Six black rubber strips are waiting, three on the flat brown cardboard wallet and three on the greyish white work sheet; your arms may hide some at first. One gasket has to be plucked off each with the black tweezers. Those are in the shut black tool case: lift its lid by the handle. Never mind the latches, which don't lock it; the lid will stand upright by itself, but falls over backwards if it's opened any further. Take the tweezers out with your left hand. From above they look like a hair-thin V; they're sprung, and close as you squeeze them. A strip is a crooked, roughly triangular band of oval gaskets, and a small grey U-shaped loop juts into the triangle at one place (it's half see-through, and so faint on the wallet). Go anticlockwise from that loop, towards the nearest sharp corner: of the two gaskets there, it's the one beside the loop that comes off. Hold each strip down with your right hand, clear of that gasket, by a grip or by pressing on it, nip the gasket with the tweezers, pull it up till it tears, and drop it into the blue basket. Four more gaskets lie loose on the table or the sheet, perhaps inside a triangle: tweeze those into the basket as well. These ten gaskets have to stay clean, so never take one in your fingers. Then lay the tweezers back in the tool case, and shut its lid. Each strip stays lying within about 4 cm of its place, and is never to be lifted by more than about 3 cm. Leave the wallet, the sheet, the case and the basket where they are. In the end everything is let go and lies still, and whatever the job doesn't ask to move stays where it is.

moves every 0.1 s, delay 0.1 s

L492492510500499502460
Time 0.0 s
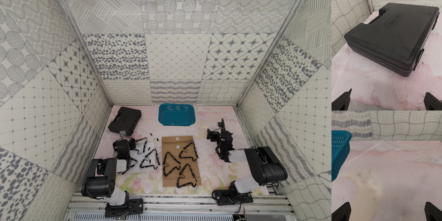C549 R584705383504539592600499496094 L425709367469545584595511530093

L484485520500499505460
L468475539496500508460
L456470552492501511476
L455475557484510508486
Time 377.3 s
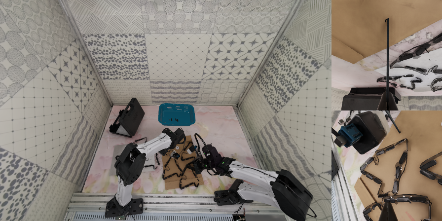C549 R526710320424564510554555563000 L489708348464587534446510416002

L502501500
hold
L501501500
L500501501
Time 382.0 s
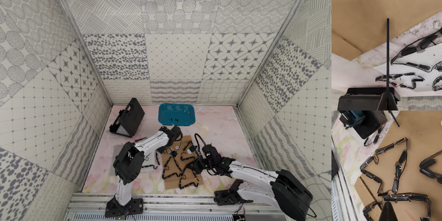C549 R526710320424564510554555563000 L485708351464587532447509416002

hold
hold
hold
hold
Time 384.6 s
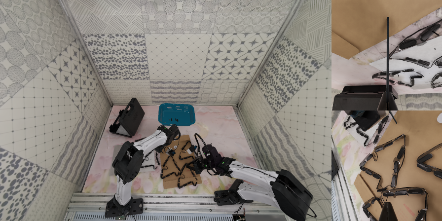C549 R526710320424564510555555563000 L482708352461587531449507414002

R492511510490512496500 L502500500
R488512515487516495500 L502500500
R483513521486521494500 L502500500
R481514525485525494500 L502500500
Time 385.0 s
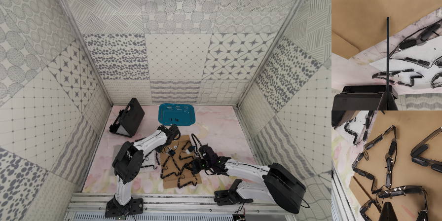C549 R524717322430571508565559548000 L482708352461587531449507414002

R482515524487526494500 L502500500
R484515522488526495500 L502500500
R487512519491522496500 L502500500
R490509517494519497500 L502500500
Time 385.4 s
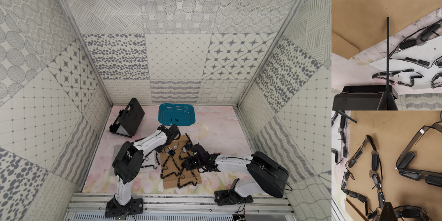C549 R519724327438578512578558524000 L482708352461587531449507414002

R493503513497513499500
R495499509499508500500
R496498507501505501500
R496498506501503501500
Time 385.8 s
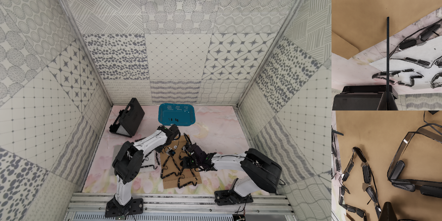C549 R519725329441579515580558514000 L482708352461587531449507414002

R497498505
R497499504
R498499503
R498499503
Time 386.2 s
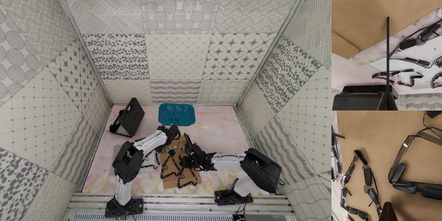C549 R518725330440579515580558513000 L482708352461587531449507414002

R499499501
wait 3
R501504499499500499500
R501507498498500498500
R502509498498500497500
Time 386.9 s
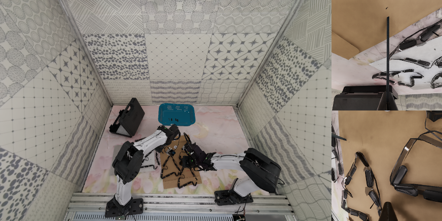C549 R518725330441579516580558513000 L482708352461587531449507414002

R502509498498500497500
R502506499
R503505498
R504505497
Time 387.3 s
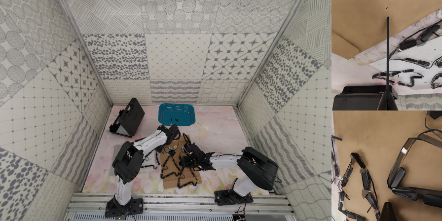C549 R517726331441579515581558512000 L482708352461587531449507414002

R504505497
R504505497
R504505497
R504505497
R504505497
R504505497
R504505497
R504505497
R504505497
R504505497
R504505497 L500498501
R504505497 L500497501501499499499
R503504497 L501497500
R503504497 L501498499
R503504497 L505498497500502500499
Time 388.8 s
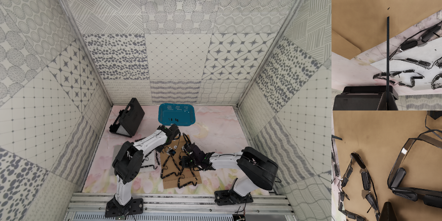C549 R517726331441579515581558512000 L482708352462587531449508414002

R503504497 L507498496500504501499
R503504497 L510498494499506501499
R503504497 L511499493499507502499
R503504497 L507499495499505501499
R503504497 L503499497499503501499
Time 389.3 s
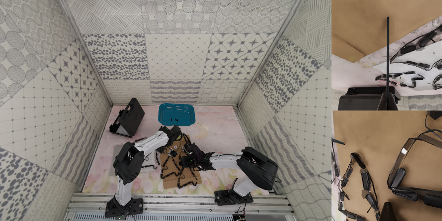C549 R517726331441579515581558512000 L485708350464587532445508417002

R503504497
R503504497
R503504497
R503504497
R503504497
R503504497
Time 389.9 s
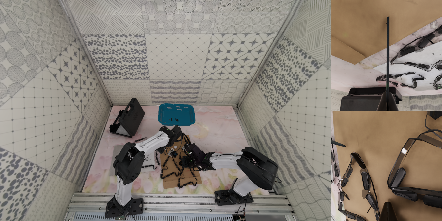C549 R517726331441579515581558512000 L486708350464588532445508417002

R503504497
R503504497
R503504497
R503504497
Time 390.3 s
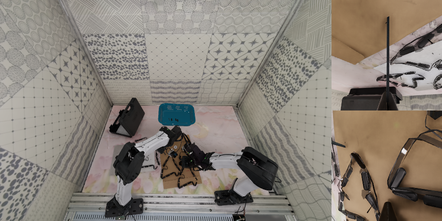C549 R517726331441579515581558512000 L486707350464588532444507417002

R503504497
R503504497
R503504497
R503504497 L499501501
R503504497 L498502501
R503504497 L497502502500499501499
R503504497 L496503502
R503504497 L496504502
R503504497 L495504503
R503504497 L495504502
R503504497 L496504502
R503504497 L496504502
R503504497 L496504502
R503504497 L496504502
R503504497 L496504502
R503504497 L497504501
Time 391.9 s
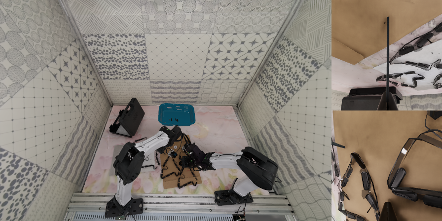C549 R517726331441579515581558512000 L485707350464588532444507417002

R503504497 L497504500
R503504497 L498503499
R503504497 L499502500
R503504497
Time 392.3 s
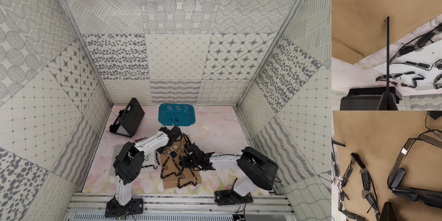C549 R517726331441579515581558512000 L485708350463587532444507417002

R503504497
R503504497
R503504497
R503504497 L499500500499499501499
R503504497 L498500501
R503504497 L496500502499498501499
R503504497 L495500502
R503504497 L494500503500497500499
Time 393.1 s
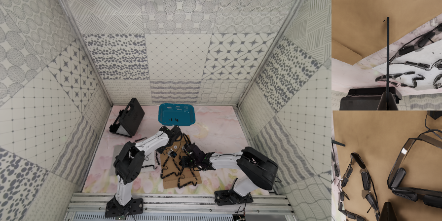C549 R517726331441579515581558512000 L484708351463587531445506417002

R503504497 L493500503
R503504497 L493500503
R503504497 L493500503500497501499
R503504497 L495500502
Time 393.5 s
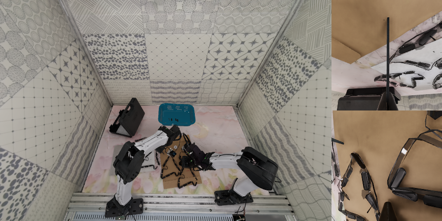C549 R517726331441579515581558512000 L483708351462587530446506416002

R503504497 L496500502
R503504497 L497500501
R503504497 L497500501
R503504497 L497500501
R503504497 L497500501
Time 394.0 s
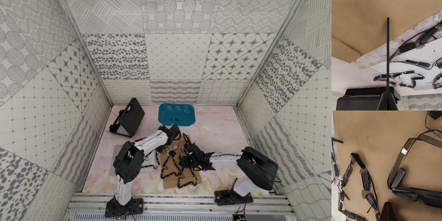C549 R517726331441579515581558512000 L483709352462587530446505416002

R503504497 L497500501
R503504497 L497500501
R503504497 L498500500
R503504497
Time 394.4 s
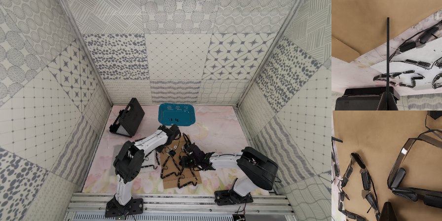C549 R517726331441579515581558512000 L482709352462587530447505415002

R503504497
R503504497
R503504497
R503504497 L498500501
R503504497 L496500502
R503504497 L495500502500499500499
R503504497 L494500503
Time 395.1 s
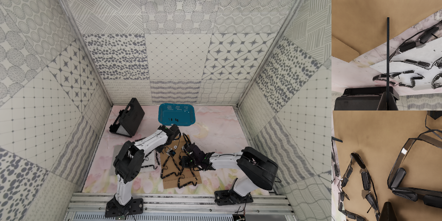C549 R517726331441579515581558512000 L482709352461587529448505415002

R503504497 L494500503500499500499
R503504497 L494500502500499500499
R503504497 L496500502
R503504497 L498500501
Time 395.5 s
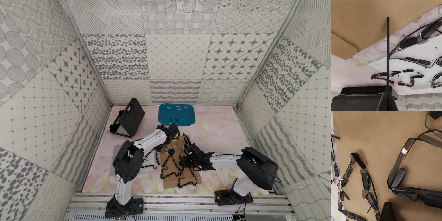C549 R517726331441579515581558512000 L480709353460587529450505414002

R503504497
R503504497
R503504497
R503504497
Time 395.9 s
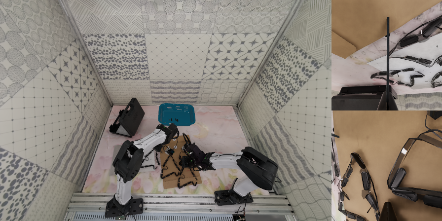C549 R517726331441579515581558512000 L480708353460587529450505414002

R503504497
R503504497
R503504497
R503504497
R503504497
R503504497
R503504497
R503504497 L499501499
R503504497 L498500500500499500499
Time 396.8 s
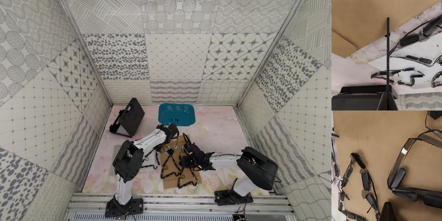C549 R517726331441579515581558512000 L480709353460587529449505414002

R503504497 L497500501
R503504497 L495500501500498499499
R503504497 L494500502500497499499
R503504497 L493500502500497499499
R503504497 L492500502500496500499
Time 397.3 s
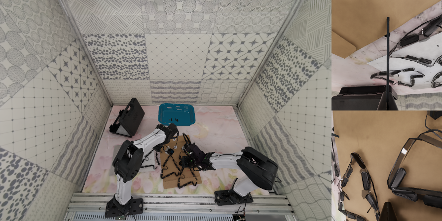C549 R517726331441579515581558512000 L479709354460587528450505413002

R503504497 L492500502501497500499
R503504497 L494499502
R503504497 L495499501
R503504497 L495499501
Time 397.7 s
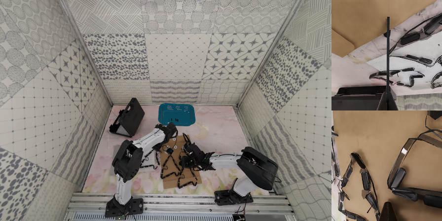C549 R517726331441579515581558512000 L478709354460588527451505413002

R503504497 L495499501
R503504497 L496499501
R503504497 L496499501
R503504497 L497498501
R503504497 L497498501
R503504497 L498497500
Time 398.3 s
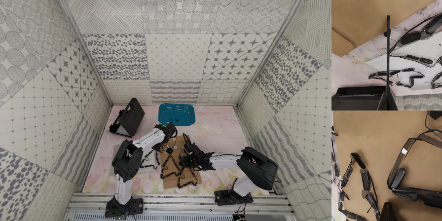C549 R517726331441579515581558512000 L478709354460588527452505412002

R503504497 L498497500
R503504497 L499497500
R503504497 L500497500
R503504497 L500497500
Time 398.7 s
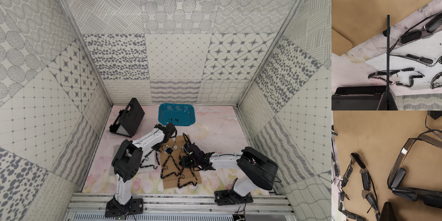C549 R517726331441579515581558512000 L477709354460587527453506412002

R503504497 L501498500
R503504497 L501498499
R503504497 L501498499
R503504497 L502498499
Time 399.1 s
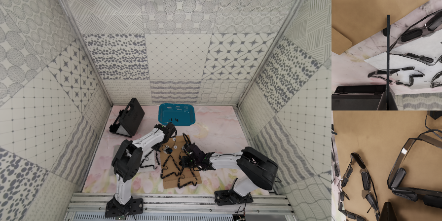C549 R517726331441579515581558512000 L477709355459587528453506412002

R503504497 L502498499
R503504497 L502499499
R503504497 L502499499
R503504497 L503499500
R503504497 L503499500
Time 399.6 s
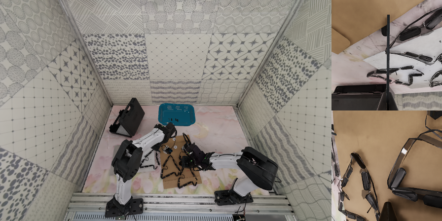C549 R517726331441579515581558512000 L476709354458587527453505412002

R503504497 L503499500
R503504497 L503499500
R503504497 L503499500
R503504497 L503500500
R503504497 L503501500
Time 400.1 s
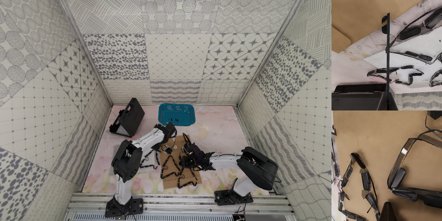C549 R517726331441579515581558512000 L476709354459587527453505412002

R503504497 L502500501
R503504497 L502485502504500496505
R503504497 L503470503508499493500
R503504497 L509454516516500492500
R503504497 L514446528522500492500
R503504497 L524453548527499494500
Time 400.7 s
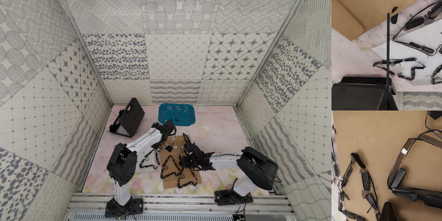C549 R517726331441579515581558512000 L478697357466586537454519413002

R503504497 L531462561530498497500
R503504497 L535467568534496497500
R503504497 L536473571536495497500
R503504497 L534482568537492495500
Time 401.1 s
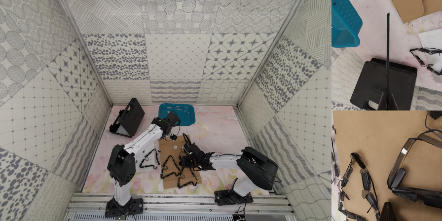C549 R517726331441579515581558512000 L487685373470573561457546423002

R503504497 L533483567539491492500
R503504497 L531491564541490488500
R503504497 L529498561541490485500
R503504497 L523513552540490483500
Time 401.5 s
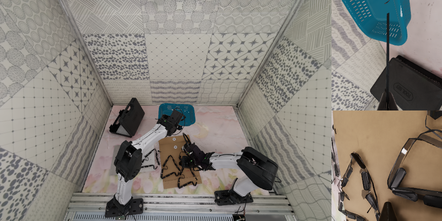C549 R517726331441579515581558512000 L495683389471552580468574440002

R503504497 L520524545539491481500
R503504497 L514528534539492478500
R503504497 L510524527541492475500
R503504497 L507512520540493474500
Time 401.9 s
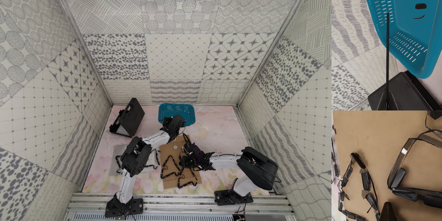C549 R517726331441579515581558512000 L500697398472532591483591463002

R503504497 L506503516539493473500
R503504497 L505498511533494477500
R503504497 L503498507527495481500
R503504497 L501496503519496487500
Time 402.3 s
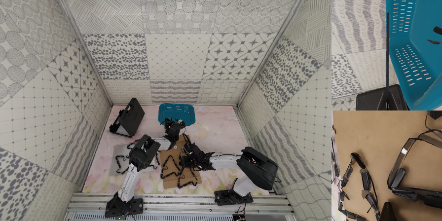C549 R517726331441579515581558512000 L502701402473512595503599489002

R503504497 L499497501513497491500
R503504497 L499499499508497494500
R503504497 L499502499506498496500
R503504497 L499506499504498497500
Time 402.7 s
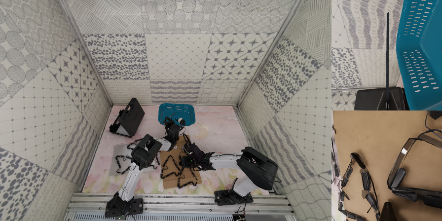C549 R517726331441579515581558512000 L502698403472506596509600497002

R503504497 L500507499503498498500
R503504497 L500507499502499499500
R503504497 L501505499
R503504497
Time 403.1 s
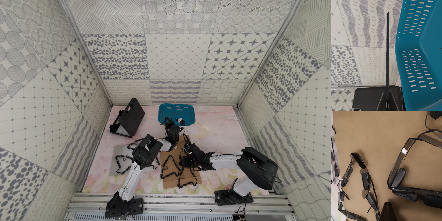C549 R517726331441579515581558512000 L501700403471504595510600498002

R503504497 L501497499
R503504497
R503504497
R503504497
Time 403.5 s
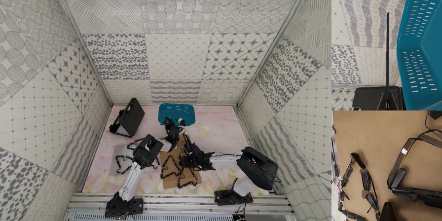C549 R517726331441579515581558512000 L502699403471503596511599500002

R503504497
R503504497 L500501500500500500514
R503504497 L500501500500500500507
R504504497
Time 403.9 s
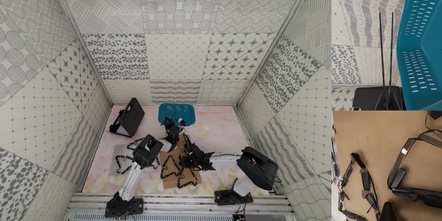C549 R517726331441579515581558512000 L502700403471503596511599500011

R503504497
R503504497
R503504497
R503504497
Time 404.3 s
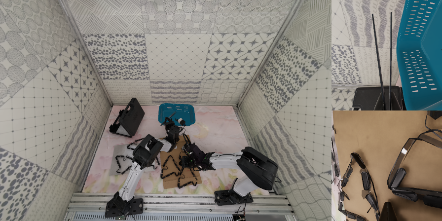C549 R517726331441579515581558512000 L502700403471503596511599500007

R503504497
R503504497
R503504497
R503504497
R503504497
R503504497
R503504497
R503504497
R503504497
R503504497
R503504497
R504504497
R503504497
R503504497 L500491500497500496500
R503504497 L500483500495501492500
R503504497 L500482500487502487500
R503504497 L500474500483502482500
R504504497 L500470501478502477500
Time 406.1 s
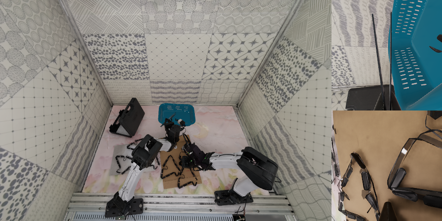C549 R517726331441579515581558512000 L502701402471516594516598488007

R504504497 L501474501475503475500
R503504497 L497491498470503476500
R503504497 L493506494465502478500
R503504497 L493514490462503479500
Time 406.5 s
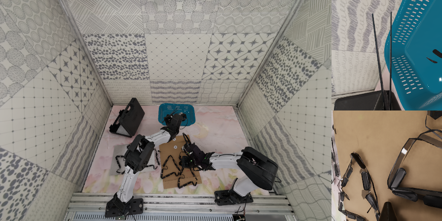C549 R517726331441579515581558512000 L504694405481542589536587467007

R503504497 L495513487462503479500
R503504497 L495512482462502478500
R503504497 L495515478460502479500
R503504497 L492515467458501481500
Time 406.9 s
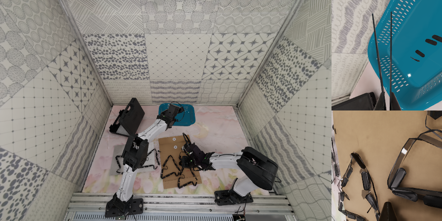C549 R517726331441579515581558512000 L503691406496568573552564443007

R503504497 L490511458458501482500
R503504497 L486505444457502485500
R503504497 L483499435456503487500
R503504497 L480494430462509497500
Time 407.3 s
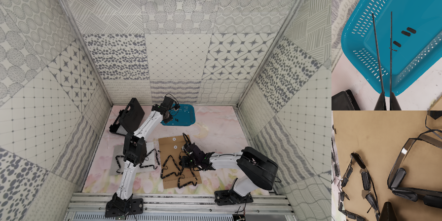C549 R517726331441579515581558512000 L499690399509588547558533426007

R503504497 L476491427468515505500
R503504497 L475500435476522513500
R504504497 L475502447485527517500
R503504497 L474501458491531517500
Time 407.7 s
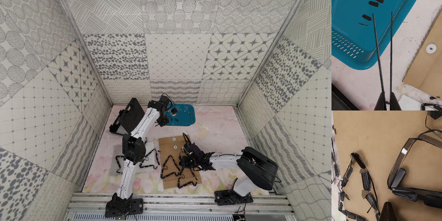C549 R517726331441579515581558512000 L493694385506597522544517412007

R503504497 L473497464496533517500
R503504497 L466491458496534512500
R503504497 L460489449494535506500
R503504497 L459494450496534508500
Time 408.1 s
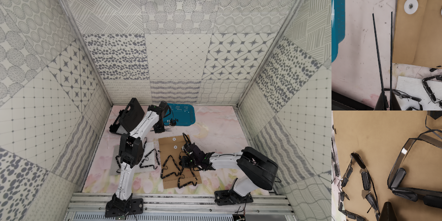C549 R517726331441579515581558512000 L485700371496599511510512401007

R503504497 L461501458500534511500
R503504497 L469509470503531514500
R503504497 L474514478504528516500
R503504497 L482516487503521514500
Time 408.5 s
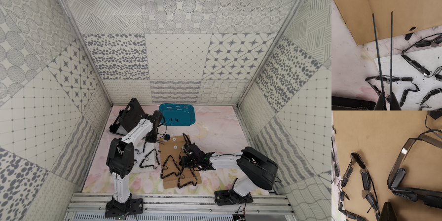C549 R517726331441579515581558512000 L474707359487598511480508402007

R503504497 L487516491500516512500
R504504497 L491504496500509507500
R503504497 L493497497500505504500
R503504497 L494496494498503503500
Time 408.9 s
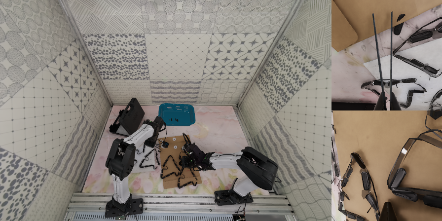C549 R517726331441579515581558512000 L473712359481597516467509406007

R503504497 L494496491497502503500
R504504497 L494496489496501502500
R503504497 L494496489496501502500
R503504497 L494496489496501502500
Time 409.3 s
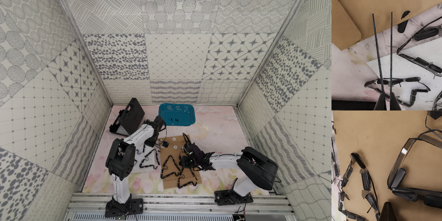C549 R517726331441579515581558512000 L472712359480597517466509406007

R503504497 L495496491497501501500
R504504497 L496495494
R503504497 L498495497
R503504497 L499494499
